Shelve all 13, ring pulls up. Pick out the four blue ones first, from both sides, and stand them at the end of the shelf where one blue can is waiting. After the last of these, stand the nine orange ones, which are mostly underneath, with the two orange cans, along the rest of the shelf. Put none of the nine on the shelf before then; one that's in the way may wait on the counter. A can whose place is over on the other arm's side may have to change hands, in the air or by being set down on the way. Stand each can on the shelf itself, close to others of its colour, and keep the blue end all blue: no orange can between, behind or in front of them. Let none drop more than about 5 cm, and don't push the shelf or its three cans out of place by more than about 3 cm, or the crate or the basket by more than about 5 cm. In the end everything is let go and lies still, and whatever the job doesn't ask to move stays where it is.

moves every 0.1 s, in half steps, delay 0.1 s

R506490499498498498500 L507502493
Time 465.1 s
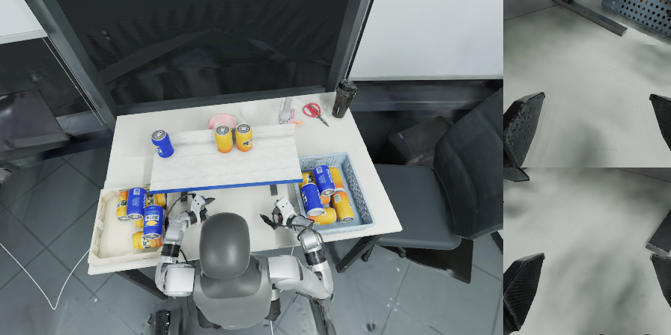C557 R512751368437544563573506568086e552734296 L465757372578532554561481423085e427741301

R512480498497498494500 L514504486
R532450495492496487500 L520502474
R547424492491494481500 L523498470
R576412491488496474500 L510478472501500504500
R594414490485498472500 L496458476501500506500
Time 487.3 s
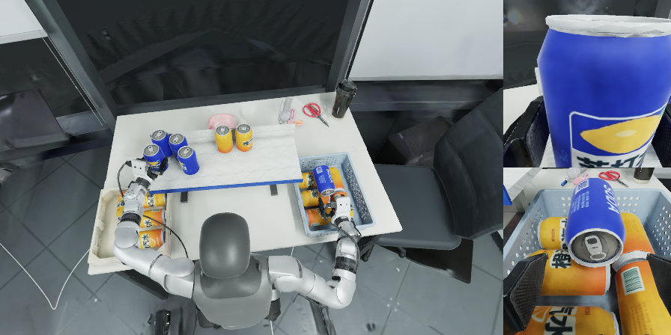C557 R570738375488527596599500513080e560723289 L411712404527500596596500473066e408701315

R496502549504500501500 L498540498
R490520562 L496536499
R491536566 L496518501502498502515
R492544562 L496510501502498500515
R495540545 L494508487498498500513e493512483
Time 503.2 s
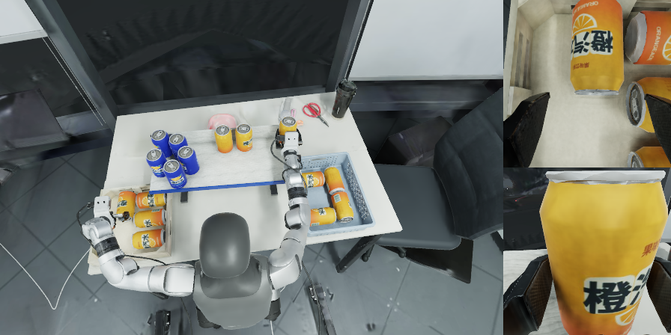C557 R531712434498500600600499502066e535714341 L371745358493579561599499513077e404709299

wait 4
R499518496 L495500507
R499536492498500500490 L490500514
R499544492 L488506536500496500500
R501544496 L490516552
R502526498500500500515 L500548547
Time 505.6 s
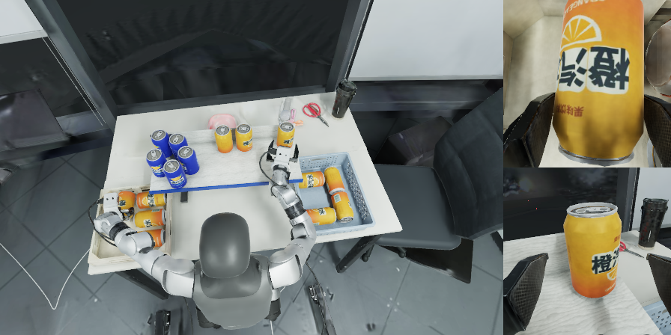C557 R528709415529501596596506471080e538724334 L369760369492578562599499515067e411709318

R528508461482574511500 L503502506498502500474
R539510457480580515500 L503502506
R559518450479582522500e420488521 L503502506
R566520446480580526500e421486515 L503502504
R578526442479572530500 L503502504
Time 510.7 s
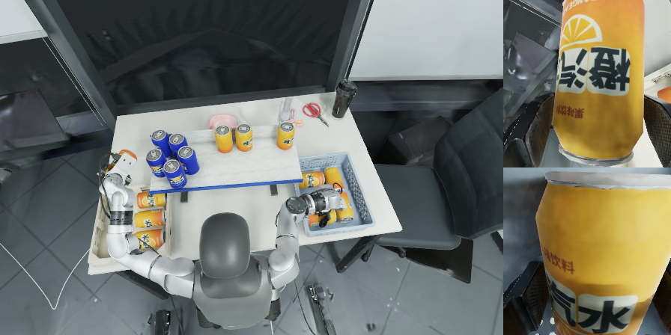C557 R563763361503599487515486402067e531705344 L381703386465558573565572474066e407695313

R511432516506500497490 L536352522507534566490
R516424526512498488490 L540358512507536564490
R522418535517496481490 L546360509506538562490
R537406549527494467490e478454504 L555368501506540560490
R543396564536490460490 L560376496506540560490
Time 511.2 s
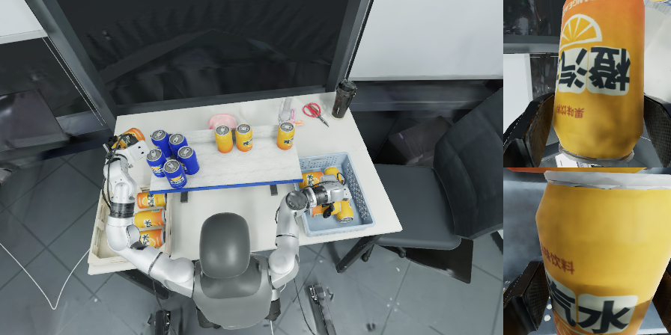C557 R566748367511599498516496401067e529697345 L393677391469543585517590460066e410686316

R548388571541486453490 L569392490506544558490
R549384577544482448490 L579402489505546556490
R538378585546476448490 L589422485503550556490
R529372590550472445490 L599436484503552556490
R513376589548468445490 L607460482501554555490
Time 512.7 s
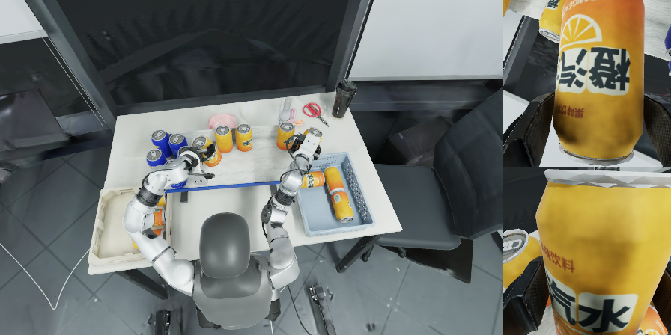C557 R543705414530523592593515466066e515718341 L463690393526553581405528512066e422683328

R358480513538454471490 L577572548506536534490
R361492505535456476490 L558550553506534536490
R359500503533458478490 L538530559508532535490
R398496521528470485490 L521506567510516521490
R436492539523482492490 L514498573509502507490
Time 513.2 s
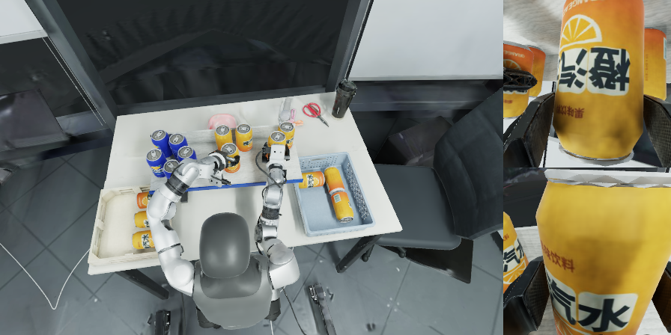C557 R514713417501507600600501499066e510730334 L479708402533562571409502540066e435685337

R474486541518494497490 L504486560508494497490
R491482530514500502490 L498472547509494494490
R503470516514502502490 L491462530511494492490
R507462507513502504490 L493460519511496492490
R508458501512502502490 L496456513511496492490
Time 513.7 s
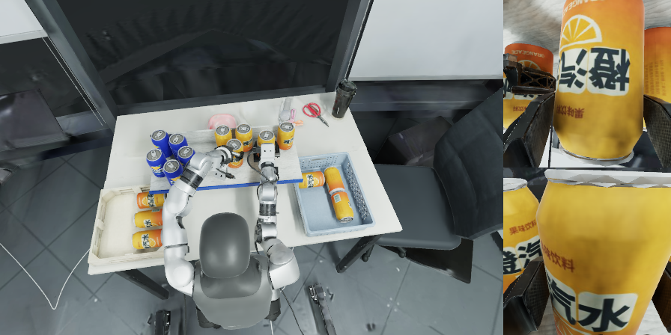C557 R510717423497506600600499503066e510730334 L481712409531564571408501539066e445684339

R506458499513502504490 L496458511511496492490
R506460499512502502490 L498458511511498492490
R506460499512504502490 L500458510511498492490
R504466499511502502490 L501466508507498495490
R504476499508502501490 L499478506506498497490
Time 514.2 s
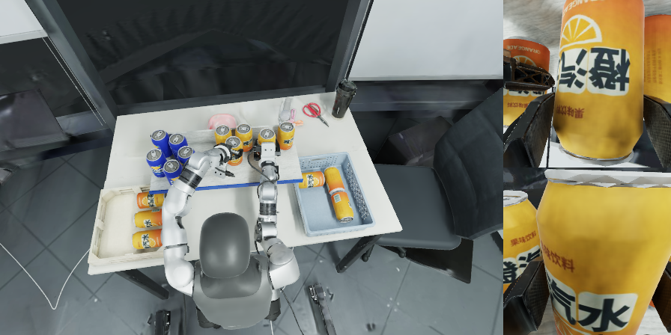C557 R511713423498501600600500502066e510729334 L480708410532560573408502538066e444684339

R500490500 L498490502
hold
hold
hold
hold
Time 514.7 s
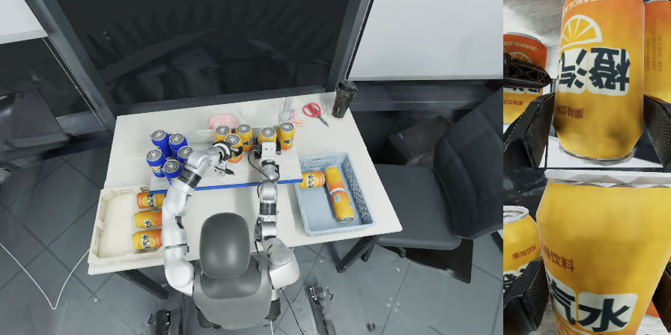C557 R511712423499499600600500501066e510729334 L480707410532559574407502538066e444684339

L503518508
L507534515504500497490
L505542519
L499538520
L500520512502500502514
L499510506500500502511
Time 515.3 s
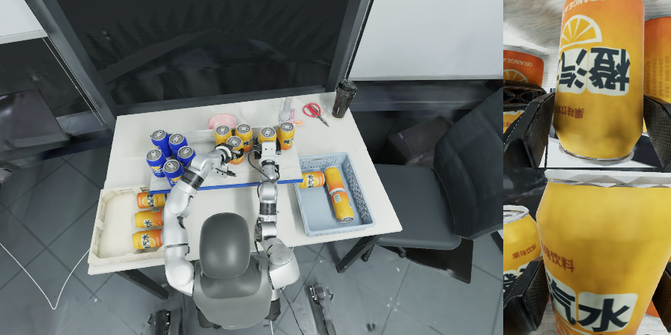C557 R511712423498500600600500502066e510729334 L481713413533557575408503538067e445687340

L496504503500500502509
L495516497495500505500
L499518496494500503500
L497518496494500503500
L496514490
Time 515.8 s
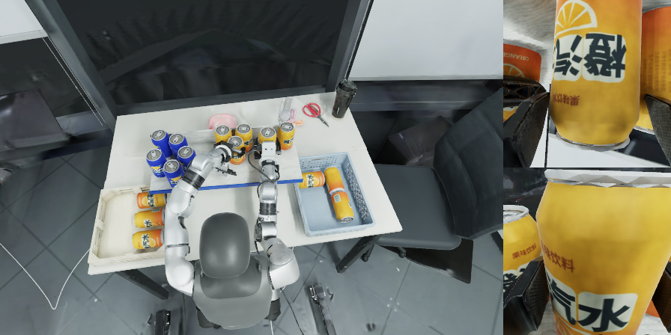C557 R511712423498500600600500502066e510729334 L481712414533556576408503538076e445687340

L496512487
L497506482
L497504482
L496498476
L493494471
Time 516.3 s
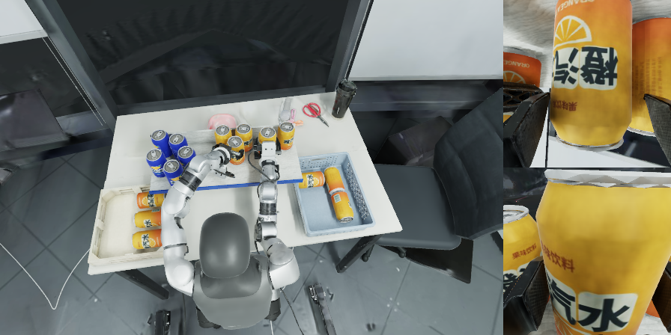C557 R511712423498500600600500502066e510729334 L479713411532557576407501538076e440687339

L491490457
L491486447
L487478421492498491500
L486470401489496484500
R496502511 L480462390481490473500
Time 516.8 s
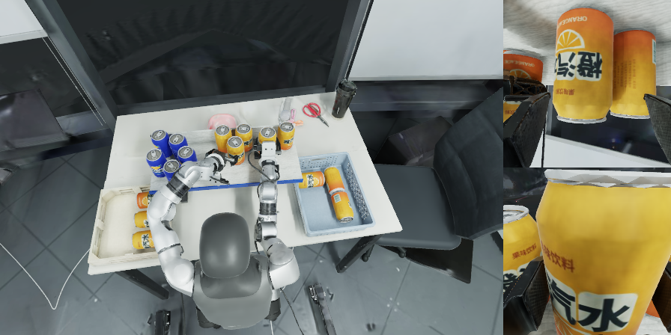C557 R511712423498500600600500502066e510728335 L472709400529559576406504533076e429688334

R489506522502500500490 L481456388478486465500
R489518534 L471448399471478460500
R496530537 L461448409465472459500
R505534528 L448448430459464458500
R509534517 L440448443455460459500
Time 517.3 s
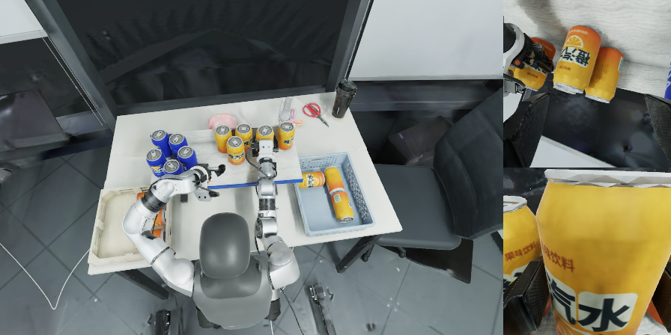C557 R509717429498500600600499502066e511726336 L462699380528565570406531509076e417686325

R509516507502500502514 L427454464451456462500
R509504503502500502510 L415460476447452462500
R508502497500502500508 L407476487448448466500
R505518493492502501500 L401490492448446468500
R506518487492502501500 L406508495453450473500e505464483
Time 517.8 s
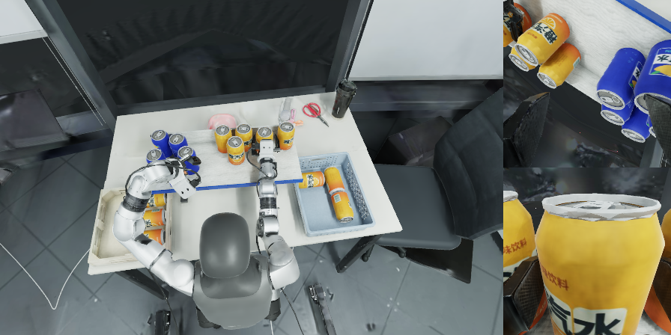C557 R510715429498494600600499502076e512726337 L443690375522581555421548462076e415680319

R503522483490500500500 L412522496456454477500
R504516477492500499500 L416546496456458479500
R504512473492500499500 L414556492458456481500
R503510467492500499500 L410568485460454480500
R502508463492500499500 L407578479460452480500
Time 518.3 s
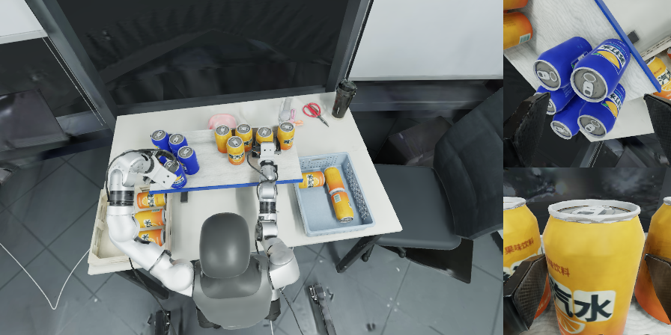C557 R510714424498495600600500502076e511730334 L424695374519590538448542426076e415675316

R505506459489500498500 L411588474464454480500
R509506454487498496500 L416590469468456481500
R530508446480498491500 L421602463472456480500
R547512441474496490500 L420610459475456482500
R577516437465496488500 L428616455479458481500
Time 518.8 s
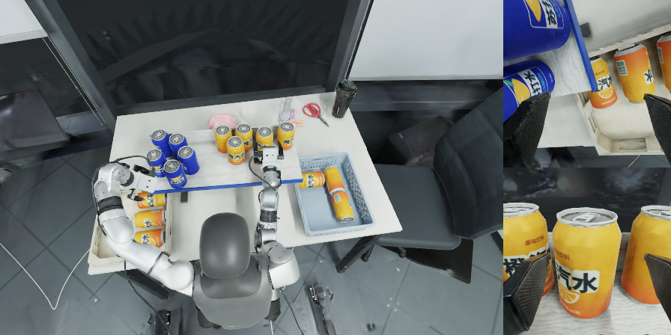C557 R514710414496499600600496504076e514733331 L404717365521595522484526405076e411681315

R598524433459494487500 L429618453481458483500
R618534432455496485500 L447604462485462484500
R625544433453496486500 L455592471490466488500
R629550436451496488500 L476564490497478492500
R632554438450498492500 L488546500501488496500
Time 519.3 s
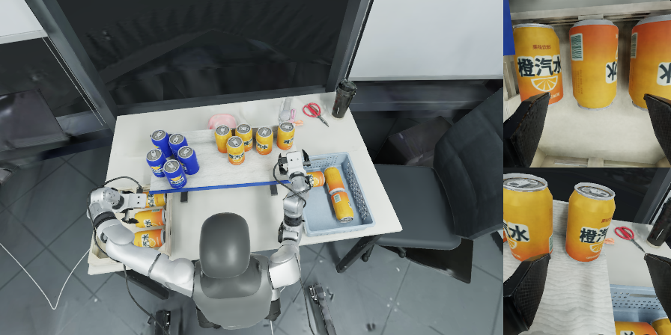C557 R538710401493524597597479512076e535729330 L393740356525596515511512401076e408690313

R637556437448502494500 L497522507502494498500
R641556432449506496500 L498512502
R641558424449510496500
R640556418449514498500 L497502496
R630562405450518502505 L497502496
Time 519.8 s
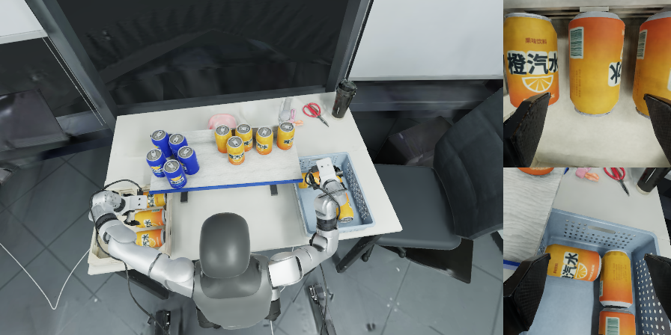C557 R566721387498558581594474521076e557719318 L393742357525595516513513402076e408693314

R618566395448522505505 L497504496
R594574383453526510506 L498504498
R577574378457528511500
R553576406470524513500
R542566438483522509500
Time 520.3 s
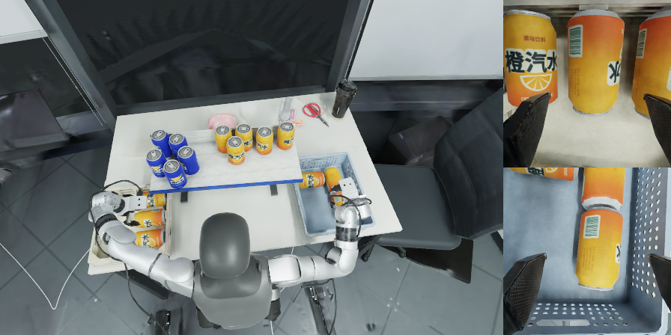C557 R582739364503584554597485518083e563715307 L393742357525595516514513402076e408693314

R531552477493516505500
R527540491496514501500e497510496
R524520496498512498500e502498498
R516512489498512502500
R520502485498512502500
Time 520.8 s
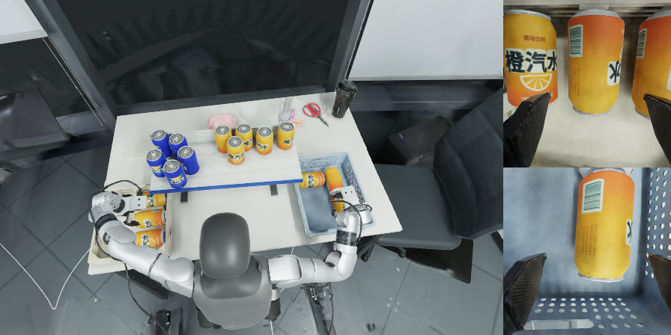C557 R583747364503585552598487517083e563717305 L393742357525595516514513402076e408693314

R519498483498512500500
R521498482498512500500
R519498483498512500500
R516496487500510502500
R511496492500506500500
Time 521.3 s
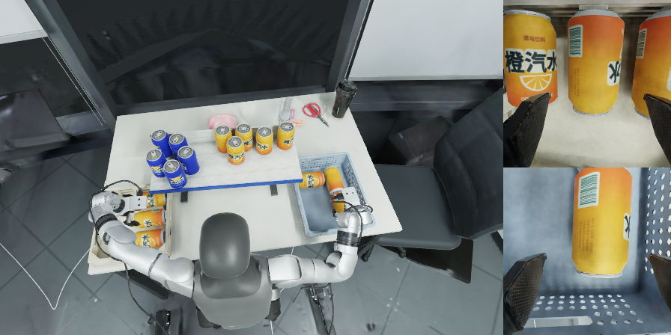C557 R585747363504586551598487513083e563717304 L393742357525595516514513402076e408693314

R507498495
hold
hold
hold
hold
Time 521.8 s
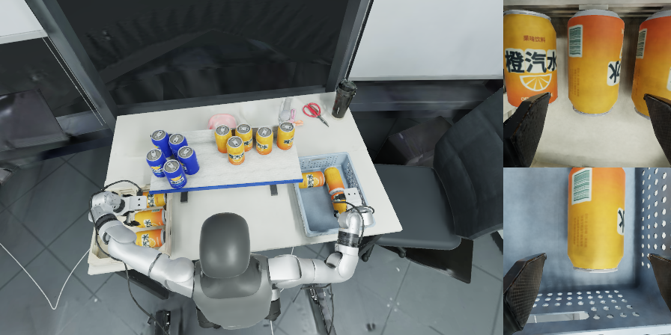C557 R586747362505586551598487512083e563718304 L393742357525595516514513402076e408694315

R501510508501502496500 L500510502
R502518514503502491500 L503522506502502500500
R500538536503502481500 L510548511502500498500
R497554553502500475500 L517564515
R500564551501498480500 L519566517
R509570531498498488500 L517560517506498499500
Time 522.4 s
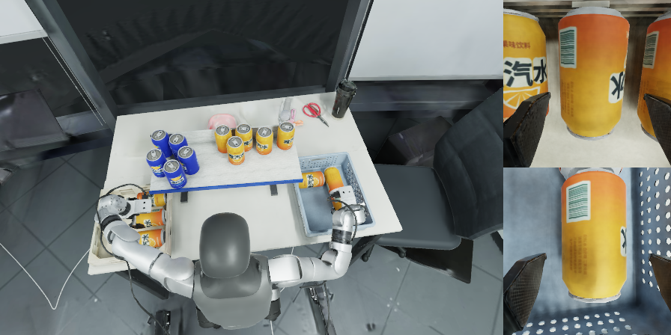C557 R586754370515583554597477509083e560722308 L396753358527595515513512402076e409698316

R511556514497498494500 L510544512
R506540513 L506532509
R500520510500496498488 L499512506502498502494
R495510509500496498488 L498504502500498500494
R493504507500496498492 L496500501
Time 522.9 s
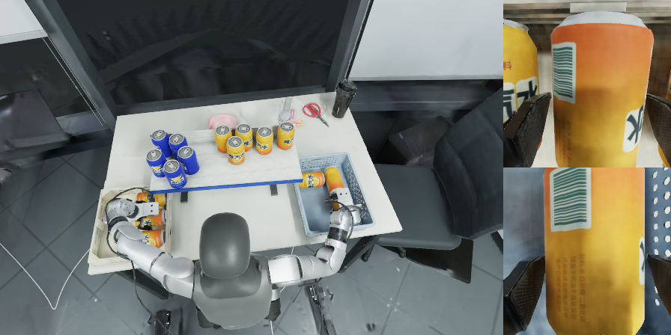C557 R589762371517583552596475509073e558725310 L398760360527595517514513402072e410702318

R493502505
R493502505 L498496502
R493502505 L498496502
R495500505
R497500505500498500468 L498498500500500500468
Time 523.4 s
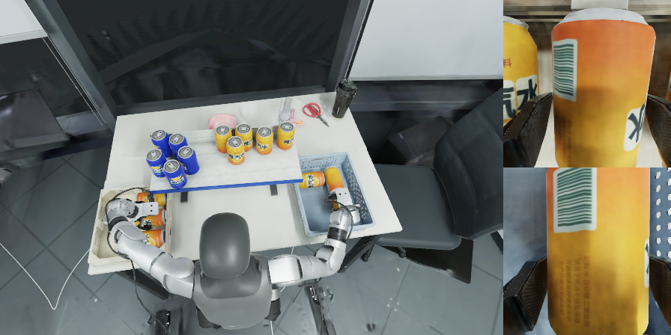C557 R588763371517584552596474510071e557725311 L397760360527595517514513402071e410703318

R496498503500498500468 L498498500500500500468
R498500502500498500474 L500500500500500500474
R498500500500500500474 L500500500502500500474
R500500500500500500474 L500500500502500500474
hold
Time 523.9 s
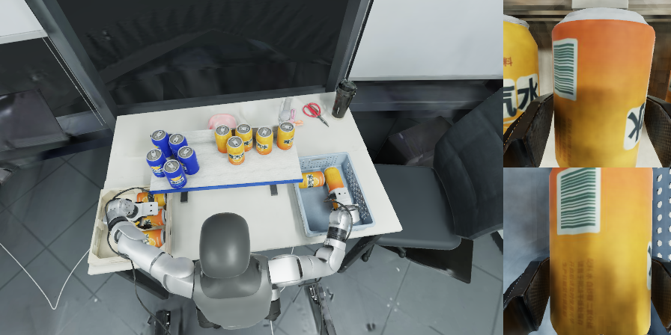C557 R588763372517584552596474510066e557725311 L397760360527595517515514402066e410703318

hold
R497486496 L498492498
R497474494 L497484496
R495444485 L497468492
R497418480 L494456487
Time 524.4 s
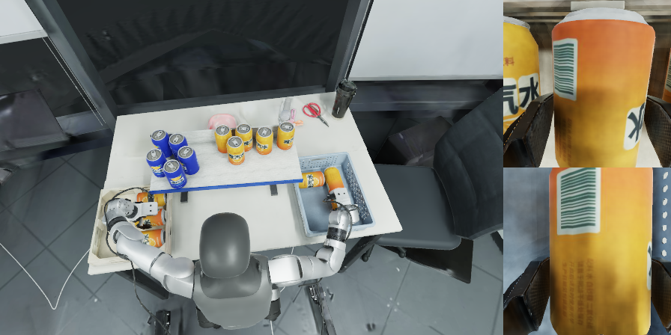C557 R586761370516585551596476511066e558724309 L397758360527595517514514402066e409700317

R486398488510490484490 L492442479
R473390498512480474490 L492432475
R458394525517464457490 L509418478488516504490
R451398547521458444490 L528410485481532509490
R443408562522452438490 L561420500477552518490
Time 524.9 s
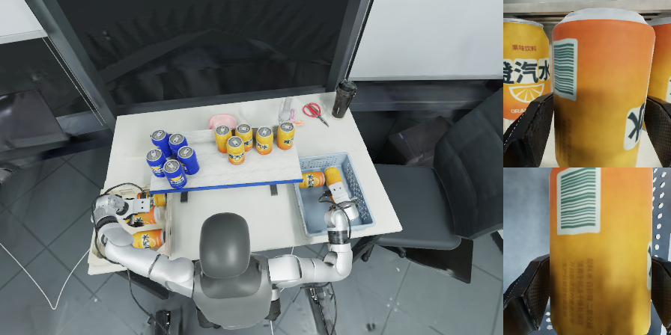C557 R579741371522577560586456526066e562718306 L397741356526596512506511401066e408690313

R444410568523450433490 L580438507474564525490
R445406572525448433490 L588448504479570532490
R447408572525448433490 L585446500488572536490
R445410570525448433490 L576436491498570539490
R444410568525448433490 L571434490505568540490
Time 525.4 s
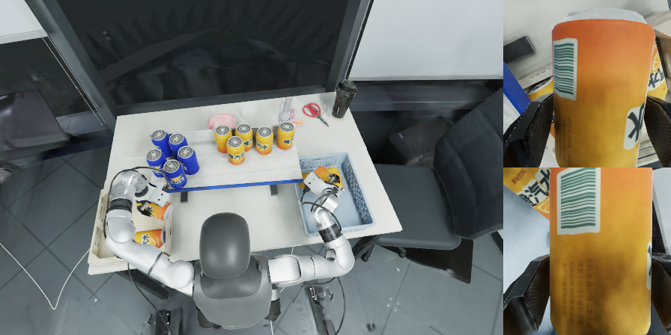C557 R566724385524556579541420544066e563713309 L414727357504600494458496409066e412680314

R444414564525448433490 L572428492515570540490
R443416562528448435490 L567428491521568541490
R445424558526450435490 L568432497527566542490
R442428554526450435490 L569432503536564543490
R443436548524450435490 L574436516545562539490
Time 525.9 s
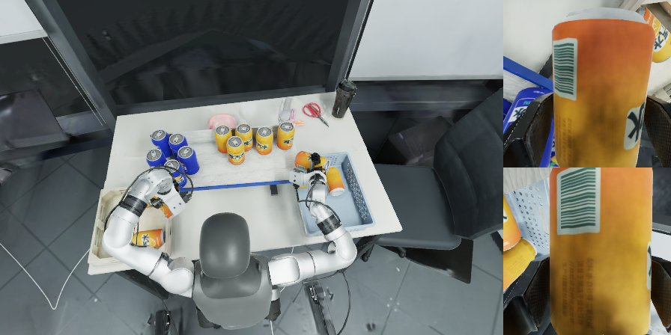C557 R551710398508535593481408536066e563706313 L429711356479596515421492439066e415670310

R444446542522450436490 L580434527555562536490e525458482
R445458536519450434490 L586446542562556530490e528460487
R444464532519452434490 L585456551565552526490
R447476525517454432490 L583480561564544520490
R451484522515454431490 L589478572569542515490
